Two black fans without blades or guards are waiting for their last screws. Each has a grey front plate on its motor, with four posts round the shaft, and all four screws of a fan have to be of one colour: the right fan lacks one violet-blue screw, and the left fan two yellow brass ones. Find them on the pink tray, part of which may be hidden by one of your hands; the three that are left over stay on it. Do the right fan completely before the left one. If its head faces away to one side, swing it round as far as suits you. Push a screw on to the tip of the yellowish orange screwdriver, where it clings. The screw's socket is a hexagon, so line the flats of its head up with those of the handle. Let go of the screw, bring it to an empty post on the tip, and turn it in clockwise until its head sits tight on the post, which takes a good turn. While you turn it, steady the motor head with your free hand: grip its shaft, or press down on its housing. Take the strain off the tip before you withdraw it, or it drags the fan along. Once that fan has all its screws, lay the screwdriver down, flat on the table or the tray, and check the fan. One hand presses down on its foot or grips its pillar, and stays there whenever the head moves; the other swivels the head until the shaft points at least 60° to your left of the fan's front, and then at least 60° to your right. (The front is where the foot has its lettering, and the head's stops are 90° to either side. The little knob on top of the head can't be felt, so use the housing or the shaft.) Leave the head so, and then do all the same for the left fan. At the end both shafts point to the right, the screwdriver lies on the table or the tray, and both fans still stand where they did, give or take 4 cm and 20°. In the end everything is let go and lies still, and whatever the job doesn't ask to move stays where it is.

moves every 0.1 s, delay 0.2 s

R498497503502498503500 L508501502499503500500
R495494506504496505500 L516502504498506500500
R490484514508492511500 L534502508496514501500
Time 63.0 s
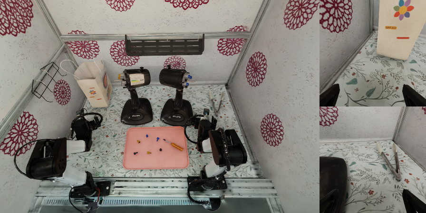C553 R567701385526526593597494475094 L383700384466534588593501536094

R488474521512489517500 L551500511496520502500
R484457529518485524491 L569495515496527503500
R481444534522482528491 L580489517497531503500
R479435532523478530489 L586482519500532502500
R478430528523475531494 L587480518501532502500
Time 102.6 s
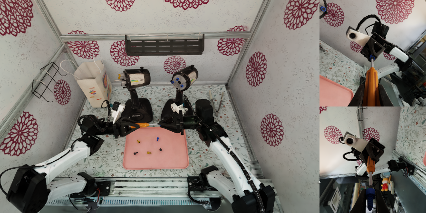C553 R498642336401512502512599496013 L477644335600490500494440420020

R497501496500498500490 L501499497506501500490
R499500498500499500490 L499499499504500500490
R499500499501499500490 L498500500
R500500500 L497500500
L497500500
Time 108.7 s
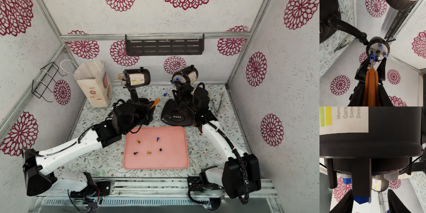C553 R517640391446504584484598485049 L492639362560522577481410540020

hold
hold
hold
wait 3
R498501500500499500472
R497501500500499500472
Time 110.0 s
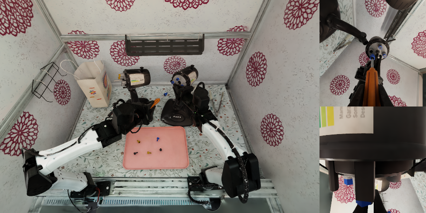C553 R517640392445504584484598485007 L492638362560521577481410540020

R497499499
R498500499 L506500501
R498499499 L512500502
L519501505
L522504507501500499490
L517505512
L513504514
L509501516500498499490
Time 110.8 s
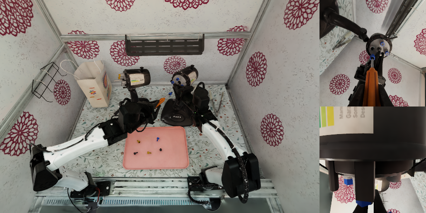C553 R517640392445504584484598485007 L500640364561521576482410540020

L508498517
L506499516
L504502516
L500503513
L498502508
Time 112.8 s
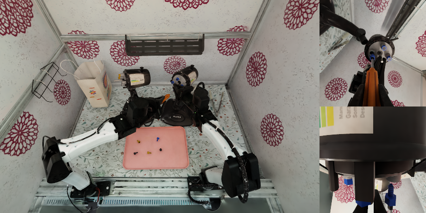C553 R517640392445503584484598486007 L505641371560521577480410540020

L501502501
L501501501
L501500501
hold
L501501501
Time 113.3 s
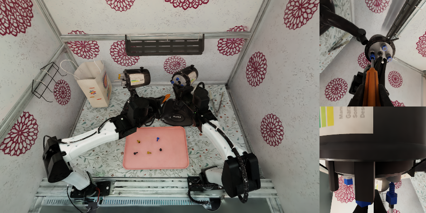C553 R517640392445503584484598486007 L505641371560521577480410540020

L501502501
L501502502
L501501502
L501500503
L501499503
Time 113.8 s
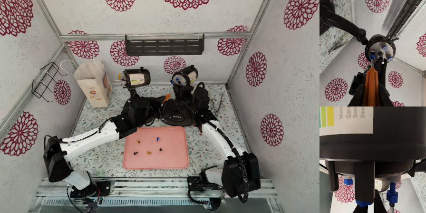C553 R517640392445503584484598486007 L506642372560521577480410540020

L502500503
L503501503
L503502504
L504501504
L503501504501500501490
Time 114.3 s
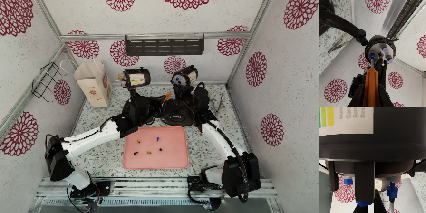C553 R517640392445503584484598486007 L506642373560521577480411540020

R499500500 L502502504502500503490
R498499499 L501503503506502509490
R498499498500499501494 L500503502510503513490
R498499499 L500503502516505521490
R498499499 L500503502521507528490
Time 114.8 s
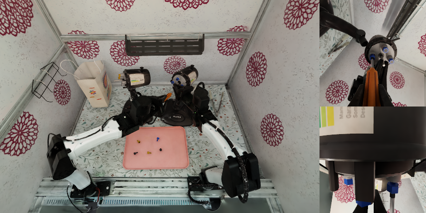C553 R517640392445503584484598486007 L507642374560521577484409538020

R498499499 L500503502531510540490
R498499499 L500504503539513550490
R498499499 L500504503545515557490
R498499499 L500504503547515561490
R498499499 L501504503549516562490
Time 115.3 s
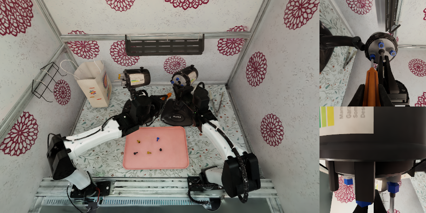C553 R517640392445503584484598486007 L507642374560522577526404507020

R499499499 L501504503550516563490
R499499499 L500504503550517564490
R499499499 L500504503550517564490
L500504503550517564490
L501503503550517564490
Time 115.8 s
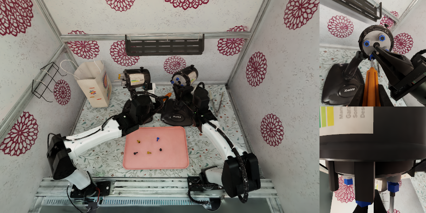C553 R517640392445503584484598486007 L508643374560522577577458452020

R501500500500501500494 L501503502550517564490
R504500502 L501502502550516564490
R504500502 L501501502550517563490
R503500502 L501500501550517563490
R503500502 L502500500550517563490
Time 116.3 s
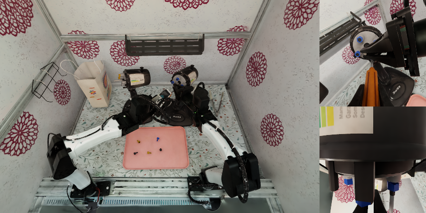C553 R517640392445503583484598486007 L507643374560521577555559441020

R503500502 L502499499550516563490
R503500502 L503499499550516563490
R503500502 L503499499550516563490
R504500502500502500494 L502498498534511543490
R504501502 L501498496519506523490
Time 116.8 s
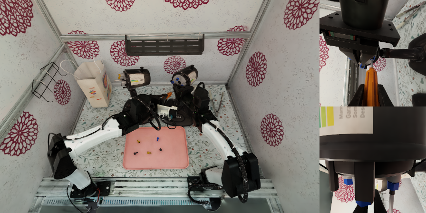C553 R517640392445503583484598486007 L507643375561521577489598482020

R505501503499504500494 L499496493506502507490
R506502504499504499494 L497495490500500498490
R507503505499505499494 L495493488501500498490
R509503506499505499494 L493492486503501500490
R507503505499505499494 L493492486501500498490
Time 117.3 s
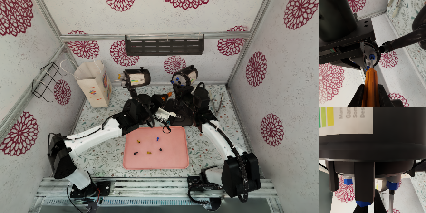C553 R517640392445503583484598486007 L507643375561521577463593504020

R507503505499505499494 L493491486499500495490
R502502502499503500494 L489492483499500498490
R498500499500500500494 L485494479500500502490
L486493480
R502500502 L489494482
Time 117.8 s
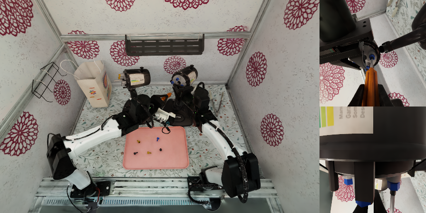C553 R516640391443503582484598485007 L506643374561521577462592504020

R505500504500504500494 L492494485
R506500504500505500494 L494498488
R506500504499505500494 L495504490
R506500504499505500494 L496505491
R505500504500505500494 L496504492
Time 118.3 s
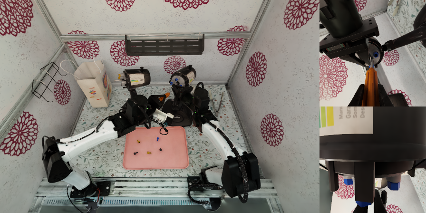C553 R515640391442503581484598485007 L504640372561520577461592506020

R505500503500504500494 L497502495
R505500503500504500494 L498501498
R505500503500503500494
R505500503499503500494
R503500502
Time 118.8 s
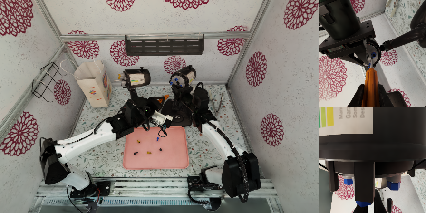C553 R515640391442503582484598485007 L503641369560522577460592505020

R503500502
R503500501
R503500501
R502500501
R502500501
R502500501
R502500501
R502500501
R502500501
hold
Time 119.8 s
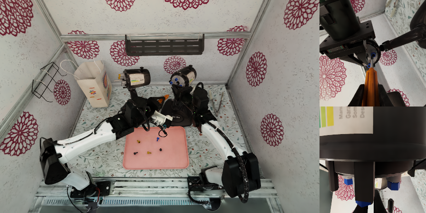C553 R515640391443503582484598485007 L503641369560522577461592505020

hold
hold
hold
L499501498489495483490
L498501496477489467490
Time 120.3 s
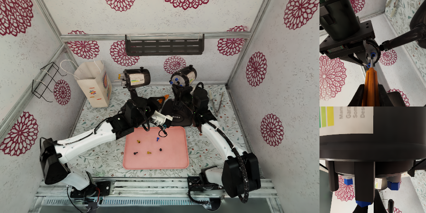C553 R516640391444503583484598485007 L503641369560522577461592505020

L498499496467486454490
L498491498462484445490
L498487501460484440490
L498488502458483439490
L499489504458483438490
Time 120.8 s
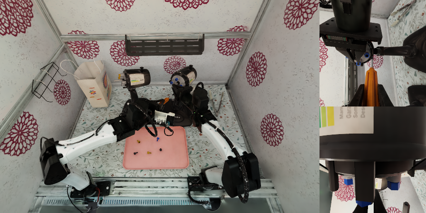C553 R516640391444503583484598485007 L503645368559524577499596471020

L499490506458483438490
L500490507458483438490
L501492507457483438490
L502493507457484438490
L503494508457484438490
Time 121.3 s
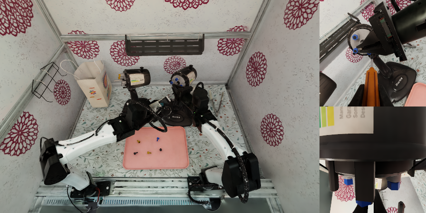C553 R516640391444503583484598485007 L504644368559523578563546438020

L504494509470488455490
L505496509482493472490
L505497510492496486490
L505497510497498493490
L504496509499498496490
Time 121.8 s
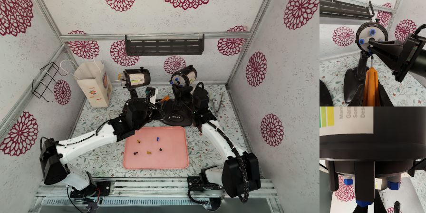C553 R516640391444504583484598485007 L504643368559522577581479444020

L504494509501499497490
L503493509502499498490
L503493509
L502493508
L501493505
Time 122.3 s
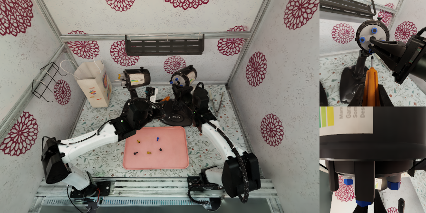C553 R516640391444504583484598485007 L506644369559523578580474446020

L500495502
L500498501
hold
hold
hold
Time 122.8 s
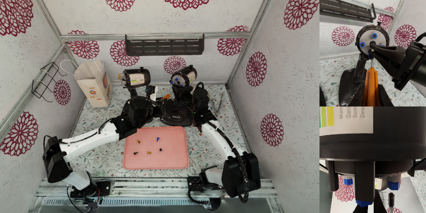C553 R516640391444504583484598485007 L506642371559520578580474446020

hold
L500502502504501506490
L500502504508503511490
L500502504507502510490
L500500502505502506490
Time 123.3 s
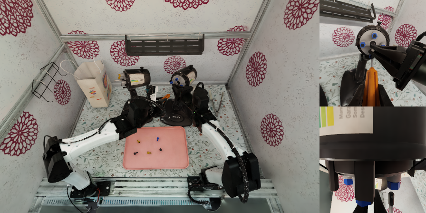C553 R516640391444504583484598485007 L506642371559521578581478446020

L501498500502502503490
L501497499
L501498499
L502500499
hold
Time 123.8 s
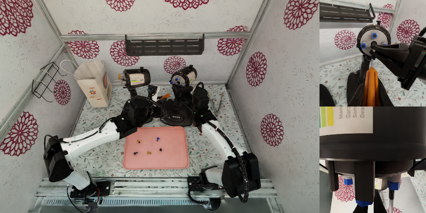C553 R516640391444504583484598485007 L505642372558521579581486444020

hold
hold
hold
hold
L500502501
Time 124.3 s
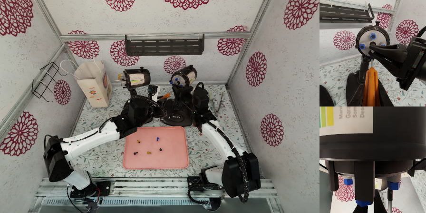C553 R516640391444504583484598485007 L506642372559520578581486443020

hold
hold
hold
L500501501
hold
hold
hold
L501500501
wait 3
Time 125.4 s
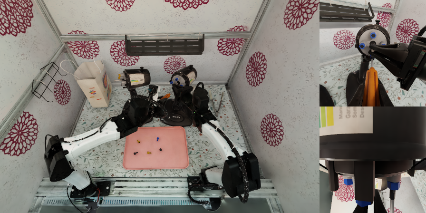C553 R516640391444504583484598485007 L506643372559521578581486443020

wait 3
L502500502
L503500502499500498490
L502501503496499495490
L501502502494498492490
R498500499 L501502502488496484490
R498499499501499500494 L500502502483494478490
